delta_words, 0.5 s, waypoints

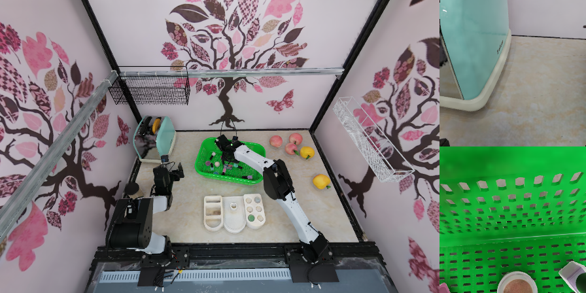R 64 847 630, 12 85 51, 97 1 -25, 47. L -264 769 520, -10 32 94, 99 0 11, 94. Camera 887, -1 76 64, 100 1 0

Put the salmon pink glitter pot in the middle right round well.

R left 2 down 12 near 1 tipnear 1 ccw 1 open 1 L right 0
